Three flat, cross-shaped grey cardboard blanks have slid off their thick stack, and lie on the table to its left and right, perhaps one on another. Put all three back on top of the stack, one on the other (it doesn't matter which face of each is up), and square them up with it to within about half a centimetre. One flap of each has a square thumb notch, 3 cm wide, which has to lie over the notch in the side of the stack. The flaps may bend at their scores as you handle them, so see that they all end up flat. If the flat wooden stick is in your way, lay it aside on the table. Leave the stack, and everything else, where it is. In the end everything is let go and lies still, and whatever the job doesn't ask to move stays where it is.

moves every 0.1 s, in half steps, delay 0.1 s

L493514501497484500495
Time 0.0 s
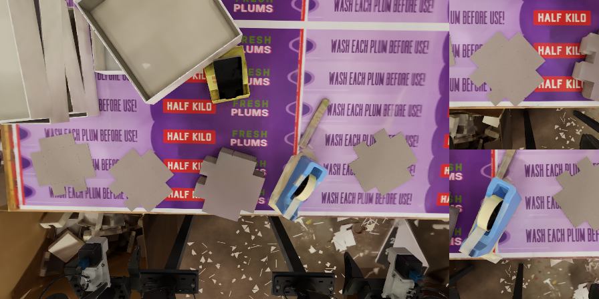C598 R580637175500588547600500500092 L444639177500588547600501498092

L488528502493468498495
L483538504490454498493
L481538505493448498495
L478540505493444498493
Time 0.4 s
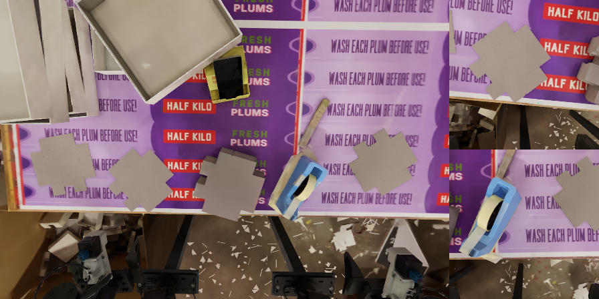C598 R580637175500588547600500500092 L443643176496590543600500509085

L478540505492442496500
L478540505492440496494
L478540508492440496500
L477540506493440498493
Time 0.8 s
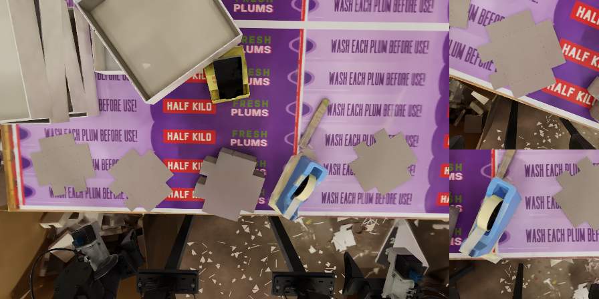C598 R580637175500588547600500500092 L440651177486593533593500538076

L477540506495440497495
L479540506496440495493
L479538506496440495495
L479540506496442495493
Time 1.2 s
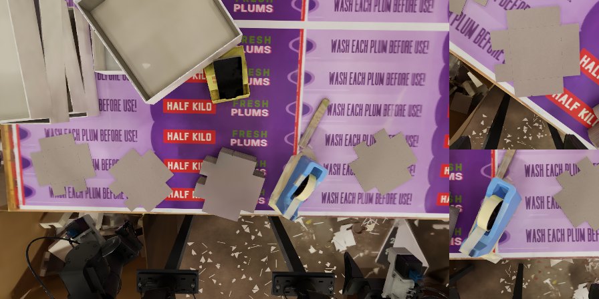C598 R580637175500588547600500500092 L438657177481595524581501559068

L478540505496442495495
L478542505498440494493
L478540505498440494495
L474542503498438494500
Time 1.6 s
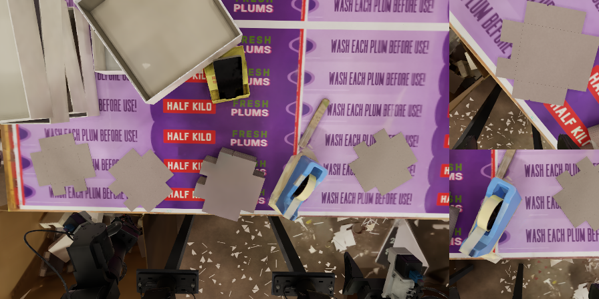C598 R580637175500588547600500500092 L436665178479597514560502580058

L474542503498438494500
L474542503499438493500
L474542503499440493500
L477544503500440490500
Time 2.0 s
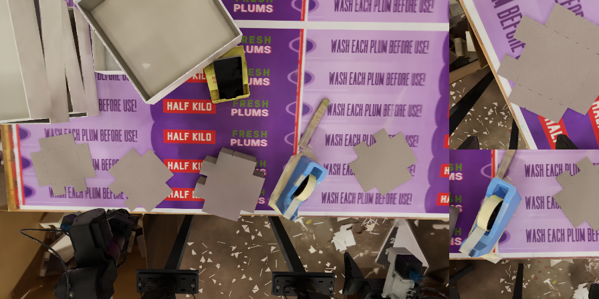C598 R580637175500588547600500500092 L433672179480598505535502594057

L480544504500440490500
L483546504501440489500
L483544504503440487500
L484544503503440487500
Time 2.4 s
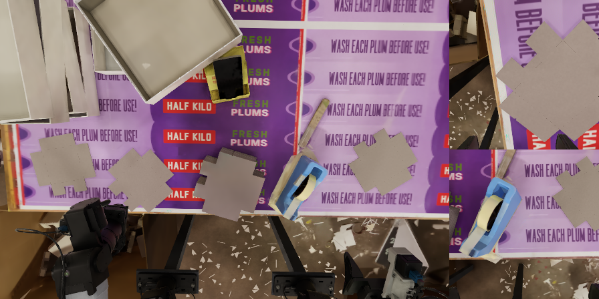C598 R580637175500588547600500500092 L429679179484599499508503600057

L485546504503440487500
L485546504503440487500
L485546504504440486500
L486546501506442488500
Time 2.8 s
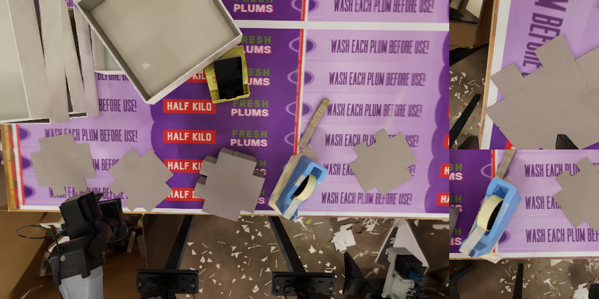C598 R580637175500588547600500500092 L426686180490599496480502598057

L488544502507444489500
L493530501504458492500
L493526501508462494500
L491524502509466495500
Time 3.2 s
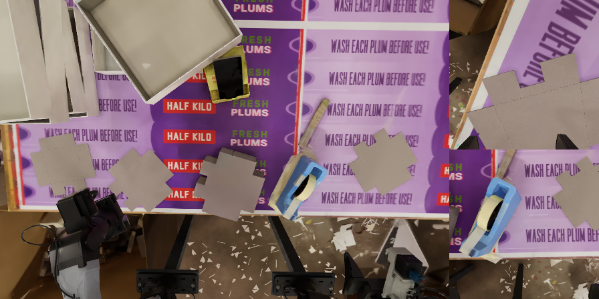C598 R580637175500588547600500500092 L424692181494600498457500590057

L492524499509468495500
L494514499507474497500
L493510501511476501500
L493510503515476503500
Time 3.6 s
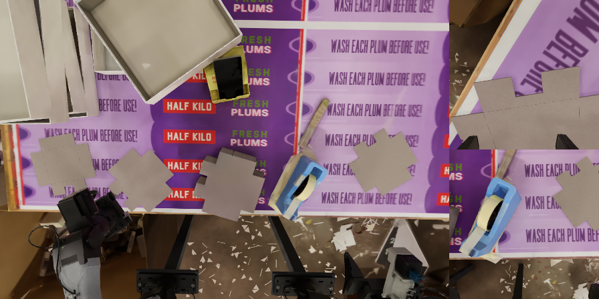C598 R580637175500588547600500500092 L423696181496600501446497584057

L492506499517474505500
L490498500519476505500
L490490500515482506500
L493486501510488502500
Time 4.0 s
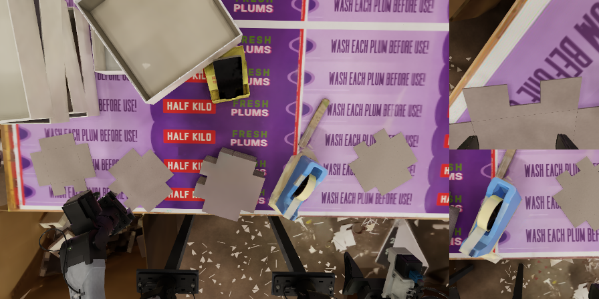C598 R580637175500588547600500500092 L423700181493600507438491578057

L493486501507492502500
L494486502507492502500
L494484502507494502500
L493484503507494502500
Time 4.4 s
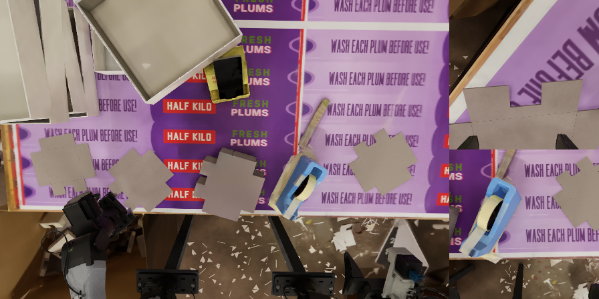C598 R580637175500588547600500500092 L423700181493599507436490576057

L494486502505496503500
L496492501
hold
hold
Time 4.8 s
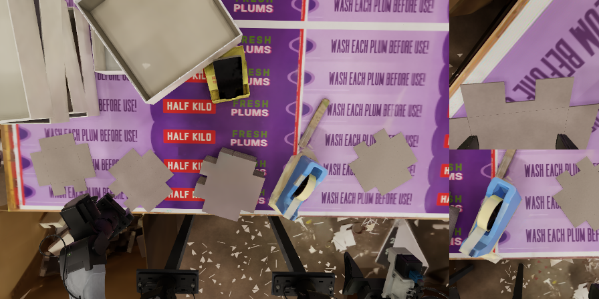C598 R580637175500588547600500500092 L422698181492599510435487575057

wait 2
L507522487495498497500
L515538477491496495500
L518542475488496494500
L515540480488498494500
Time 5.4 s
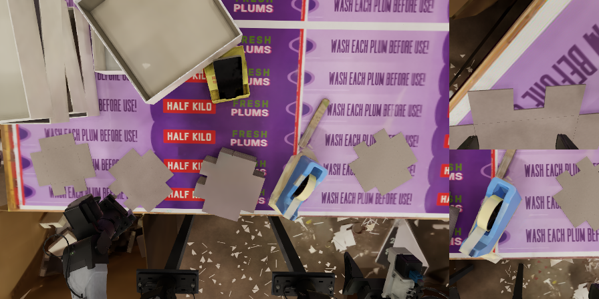C598 R580637175500588547600500500092 L423701179493599508434489574057

L514540486487498493500
L513540487487500493500
L513542487485500494500
L512538490485502494500
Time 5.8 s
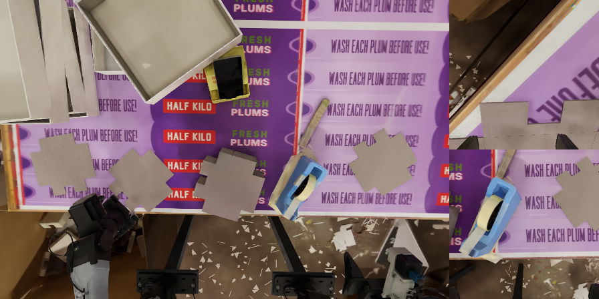C598 R580637175500588547600500500092 L424705177494600504432493573057

L511536491487502493500
L509532492488502494500
L509530492488502494500
L509532492488502494500
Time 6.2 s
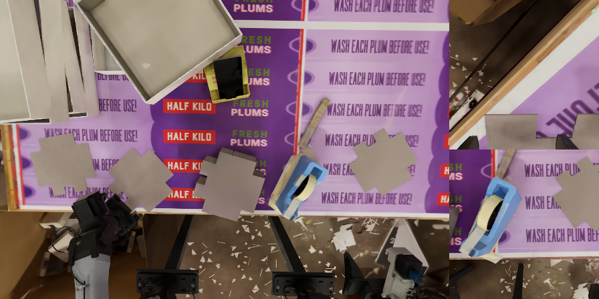C598 R580637175500588547600500500092 L424708175496600500432497573057

L511534491488502494500
L511526494489502496500
L509522495492502496500
L507518497492502496500
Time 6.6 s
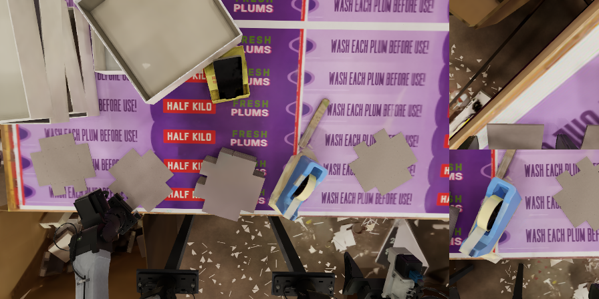C598 R580637175500588547600500500092 L425710175497600497432500573057

L507518497492502496500
L507518497493502498500
L509516498495502497500
L506512498
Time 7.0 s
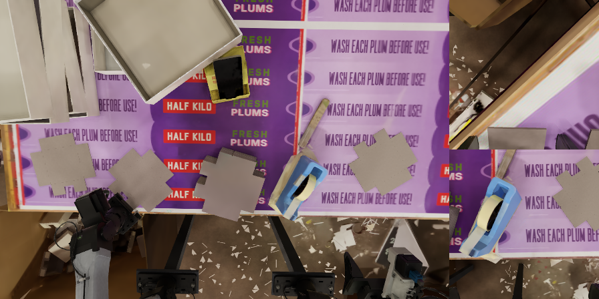C598 R580637175500588547600500500092 L425711175497600496432501573057

L506512498
L506512498
L506512498
L506512498
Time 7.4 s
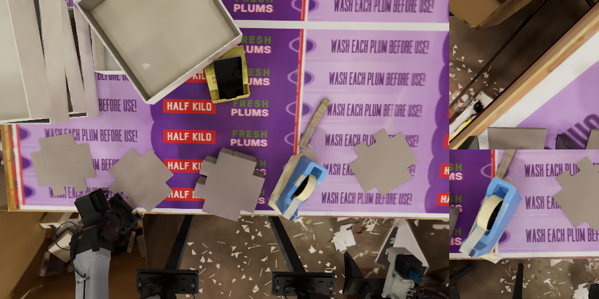C598 R580637175500588547600500500092 L425711175497600496432501573057

L506512498
L506512498
L506512498
L506512498
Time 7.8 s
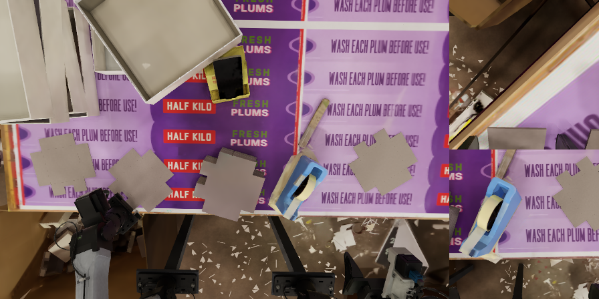C598 R580637175500588547600500500092 L425711175497600496432501573057

L506512498
L506512498
L506512498496502498493
L506512498496502498493
L507512497495502497495
L507512497495502497500
L507512497495502497500
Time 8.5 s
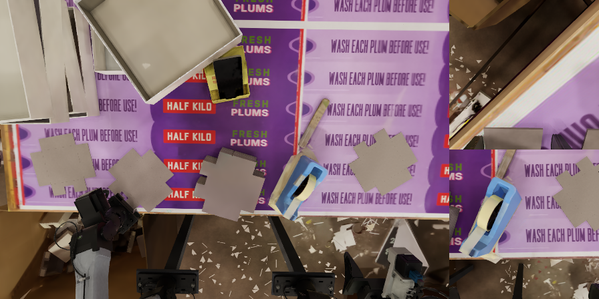C598 R580637175500588547600500500092 L424711175497600497432500573050

L507512497495502497500
L507512497495502497493
L506510498495502497493
L507512497495502497486
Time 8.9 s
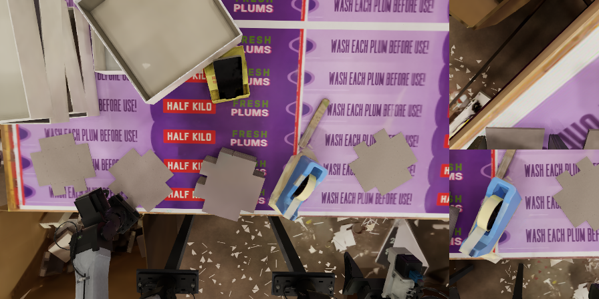C598 R580637175500588547600500500092 L424711175497600497432500573046

L507512497495502497486
L509512495496502495486
L509510495496502495493
L509512495496502495493
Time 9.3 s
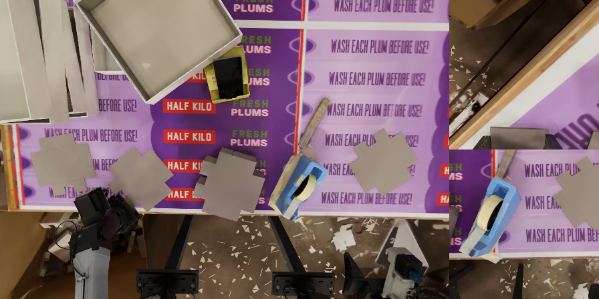C598 R580637175500588547600500500092 L424711175497600497432500573040

L509498495496502495493
L509486495
L513442500
L515400509
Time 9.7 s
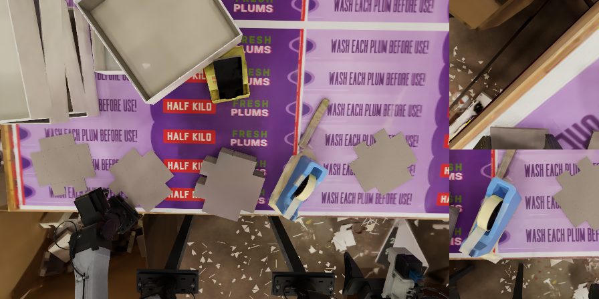C598 R580637175500588547600500500092 L425710173498600493432504573040

L511368532510502502490
L506348549519502505490
L503384542521500506490
L501430533521500506490
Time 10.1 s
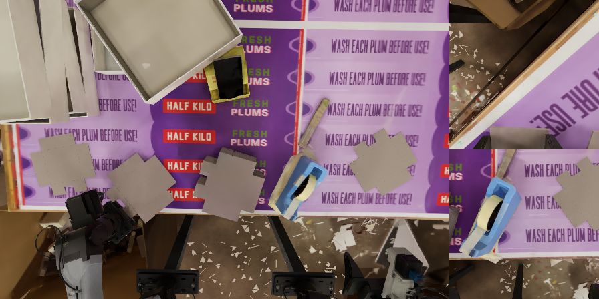C598 R580637175500588547600500500092 L427694174500599487433510573039

L502464519514500504490
L503470513511500501490
L502470512511500501490
L502470512511500501490
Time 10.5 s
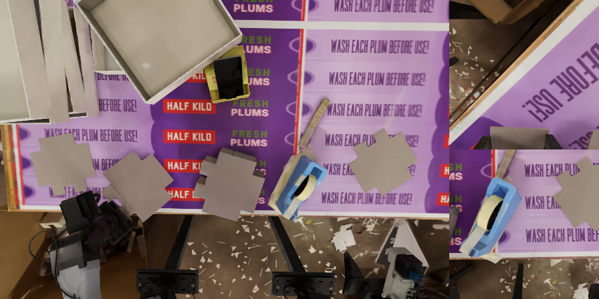C598 R580637175500588547600500500092 L427691175499599490432507573039

L502472512511500501490
L500478510510500502490
L502488506
L503496503
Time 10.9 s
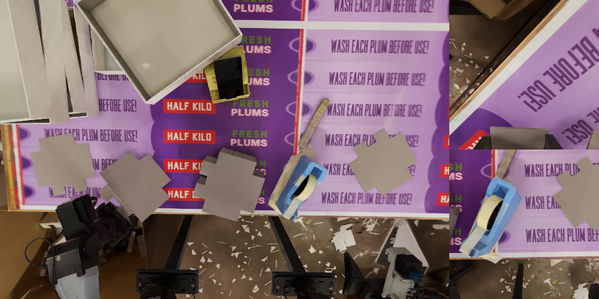C598 R580637175500588547600500500092 L427688176498600494432503574039

hold
hold
hold
hold
L516460513500516500490
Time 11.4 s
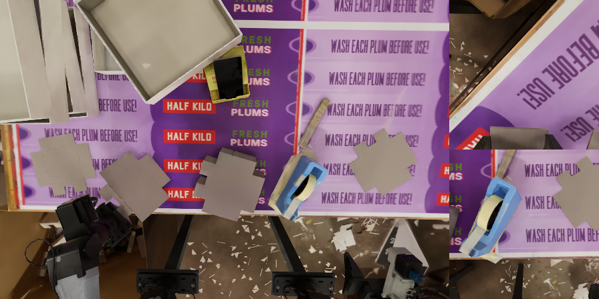C598 R580637175500588547600500500092 L427687177498600495432502574039

L531420529503530500490
L550400539511542504490
L563408534514546504490
L578422517514546504490
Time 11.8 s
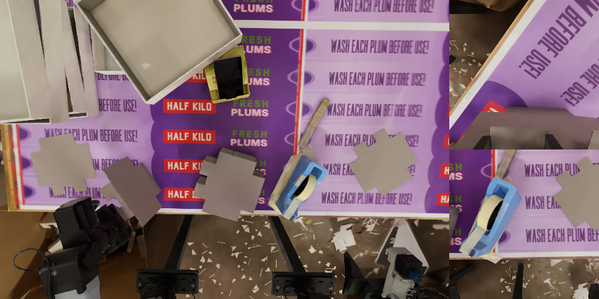C598 R580637175500588547600500500092 L434674181497600497443500582039

L584422509518544503490
L582434500518538503490
L576448495517532502490
L573460492517528502490
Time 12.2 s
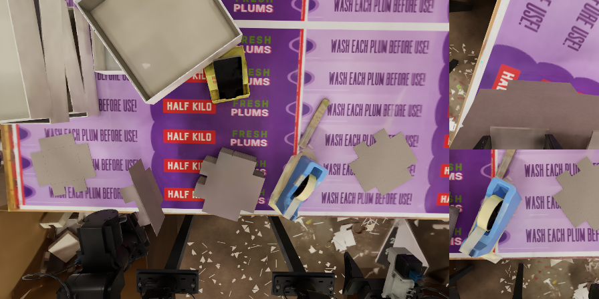C598 R580637175500588547600500500092 L447662182496600507462492592039

L545476495511518501490
L546478493508518501490
L556480493508518501490
L573474492511524501490
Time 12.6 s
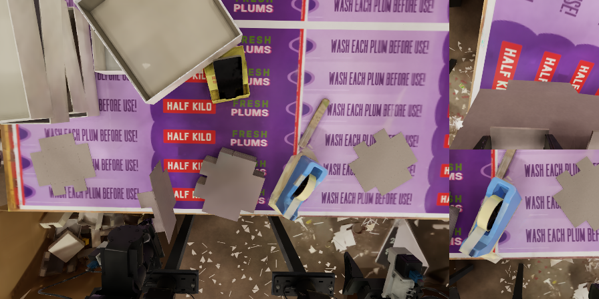C598 R580637175500588547600500500092 L458657181497599515475485596039

L547480495508514501490
L546482493508514501490
L556488493507516502490
L574488489507522502490
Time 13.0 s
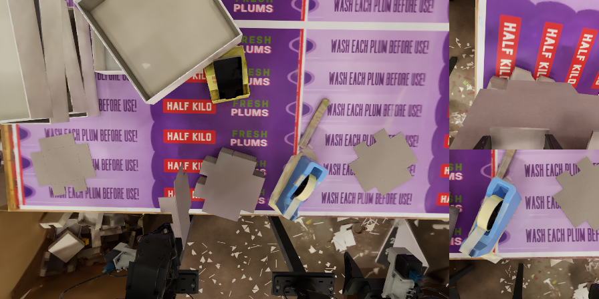C598 R580637175500588547600500500092 L469653179500598519486481597039

L546490493506514501490
L545494495504512502490
L555498494503516503490
L575498494503522503490
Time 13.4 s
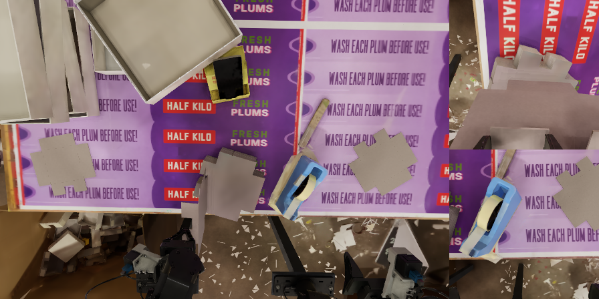C598 R580637175500588547600500500092 L482651177504598522499478598039

L551504500501516504490
L551514502498514507490
L561518502498518507490
L577518500498522507490
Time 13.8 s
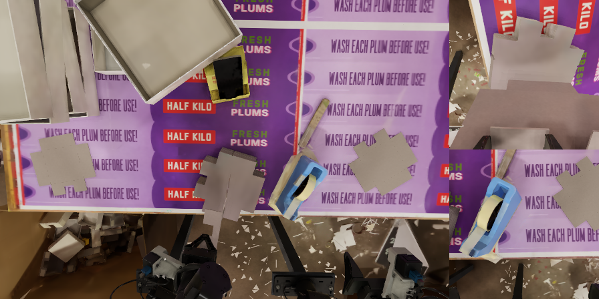C598 R580637175500588547600500500092 L493649174508597523511476596039

L554518503498516507490
L555518504499514508490
L558518505502516509490
L564520502500518510490
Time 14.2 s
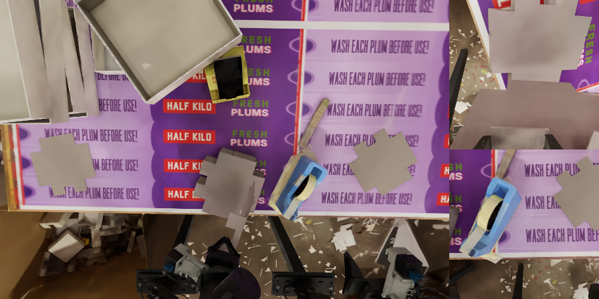C598 R580637175500588547600500500092 L504650173511597522523476594039

L551520505500514510490
L540522508503510513490
L532524508503508516490
L528524509503506516490
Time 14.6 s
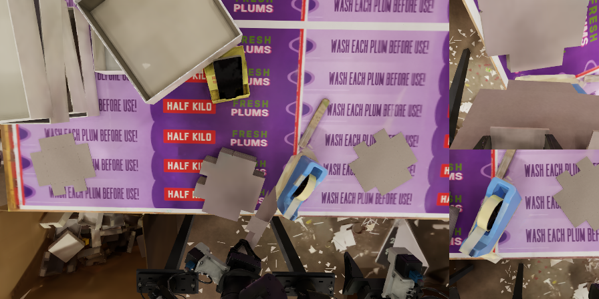C598 R580637175500588547600500500092 L513650171511597522531475592039

L522524511503504516490
L517522512503504513490
L514522511503504513490
L514522511503504513490
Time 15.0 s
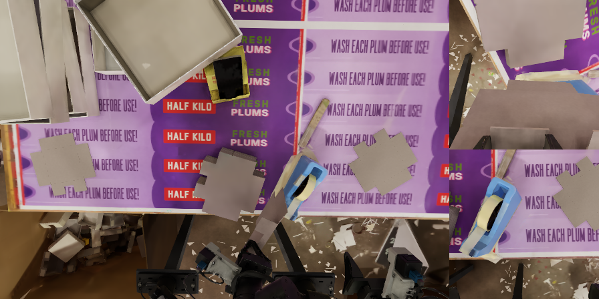C598 R580637175500588547600500500092 L518651171508597523536476590039

L516524510503504513490
L514524511503502513490
L509522511502500512490
L503520513500500510490
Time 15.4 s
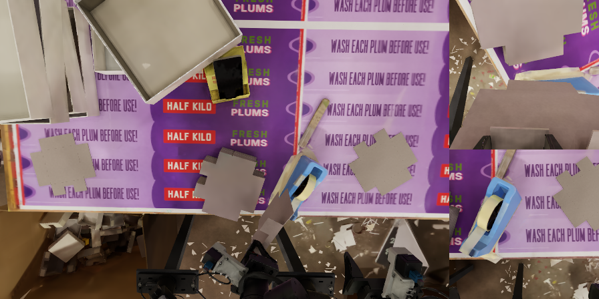C598 R580637175500588547600500500092 L520652170506597524539475588039

L500518513499500508490
L500518513499500508490
L500518513499500508490
L500520513499500508490
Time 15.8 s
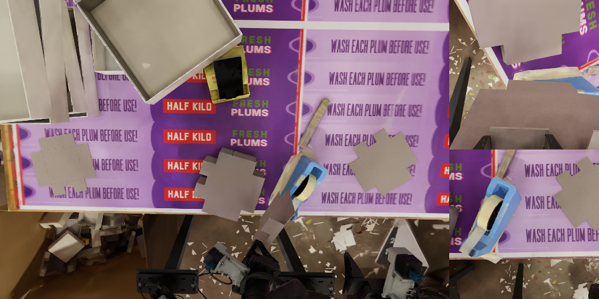C598 R580637175500588547600500500092 L521652171506597525539475588039

L499518511501500507490
L498510507
L497504505
L498504501
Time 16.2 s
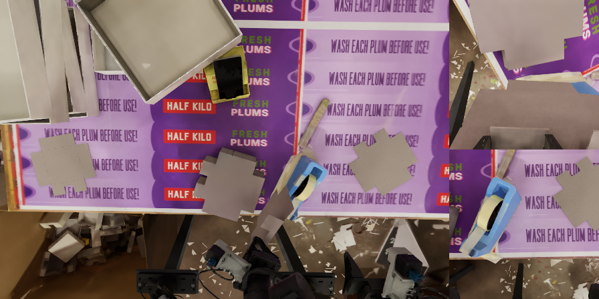C598 R580637175500588547600500500092 L521654172503597524540477589039

L498504501
L500504500
L500504500
L499504498
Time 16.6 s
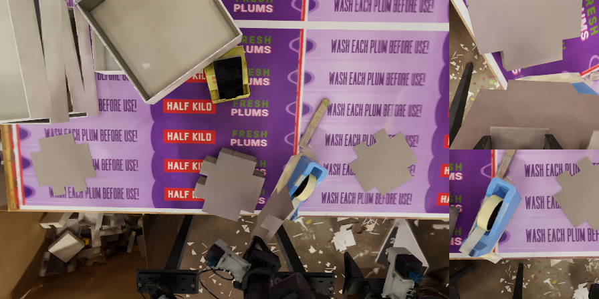C598 R580637175500588547600500500092 L521654172503597525540476589039

L499504498
L499504498
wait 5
L512526511491498502490
L523550522483496504490
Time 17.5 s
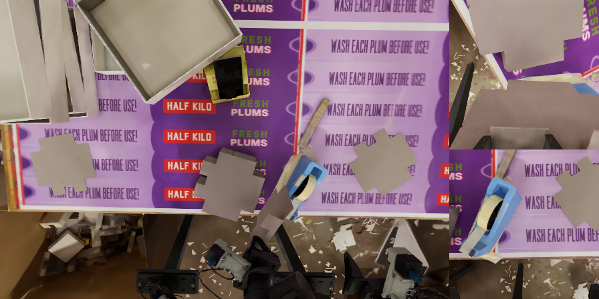C598 R580637175500588547600500500092 L521654172502597524540477589039

L528550521483496504490
L517538525484492500490
L505518525488490494490
L486504530491486492490
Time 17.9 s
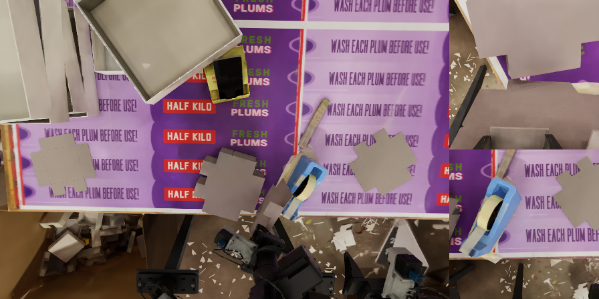C598 R580637175500588547600500500092 L523665175496599515540488591039

L471504528489486493490
L450492525492486493490
L437486520495486494490
L423484519493488495490
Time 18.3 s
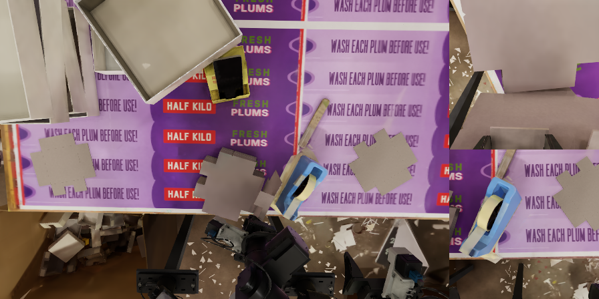C598 R580637175500588547600500500092 L518666180496599511532491594039

L416478517495490494490
L441476509498494494490
L442484508498498494490
L439494514495498494490
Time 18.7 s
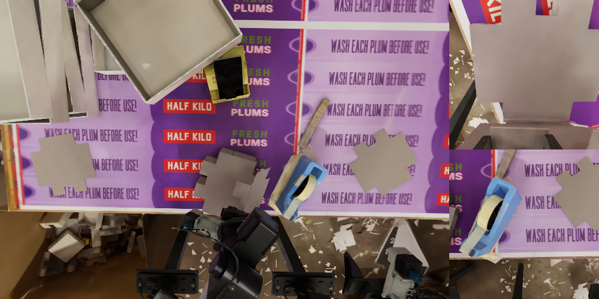C598 R580637175500588547600500500092 L505667185495600507526495597039

L442498514493498495490
L444510517496500495490
L449526516496502495490
L452528513495502497490
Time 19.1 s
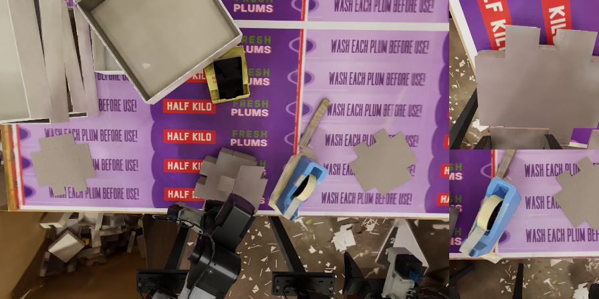C598 R580637175500588547600500500092 L496671188494600502524499597039

L455532511496502495490
L465536511499504496490
L470538504
L477522500499502496490
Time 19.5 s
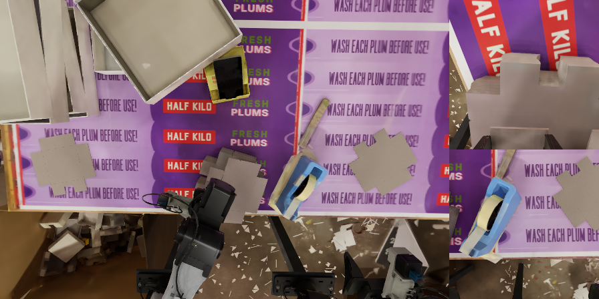C598 R580637175500588547600500500092 L488680191493600499524502597039

L484516500
L491512502
L494510499
L496506498
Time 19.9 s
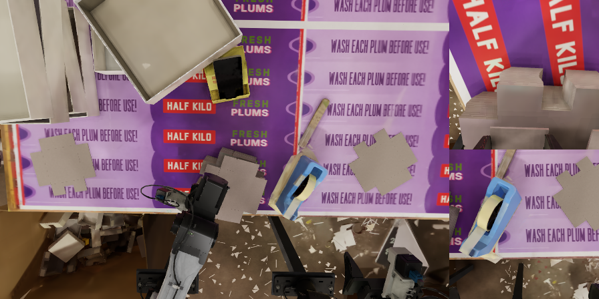C598 R580637175500588547600500500092 L486686192493600498525503597039

L496504498
L496502498
L496502498
L497502500
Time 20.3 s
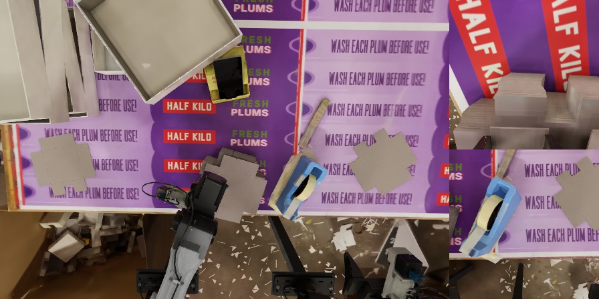C598 R580637175500588547600500500092 L485690191493600498526504597039

L497498500
L497492500
L497488500
L500486500
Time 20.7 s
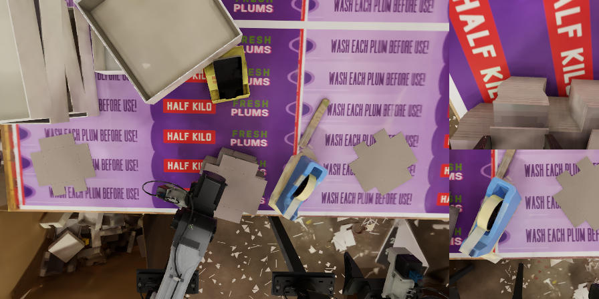C598 R580637175500588547600500500092 L485692191493600498526504597039

L500486500
L500486500502498496490
L500486500
L500486500
L501488502
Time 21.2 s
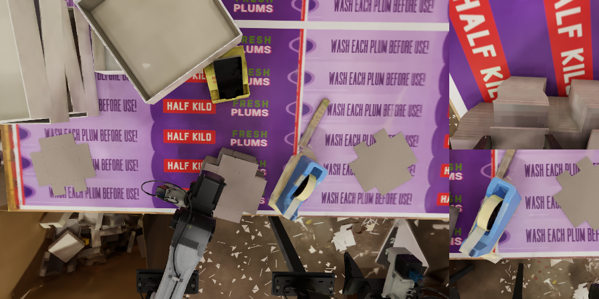C598 R580637175500588547600500500092 L485691191494600498525503597039

L501492502
L501496502
hold
hold
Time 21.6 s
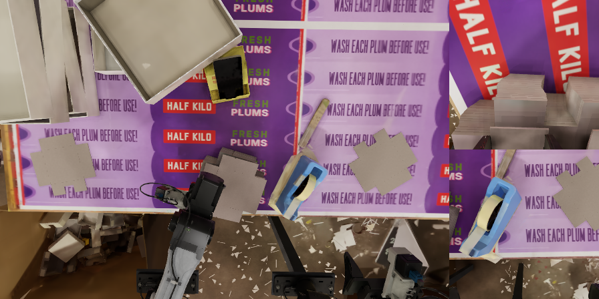C598 R580637175500588547600500500092 L485690192495600499525502597039

L497504503
L494510505502498499490
L490514503
L490516500
L492518496
L495520497
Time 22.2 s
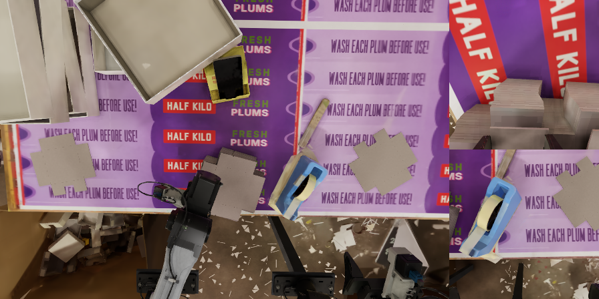C598 R580637175500588547600500500092 L484691192496600500524501597039

L493520495
L495516494
L495512494
L496510495
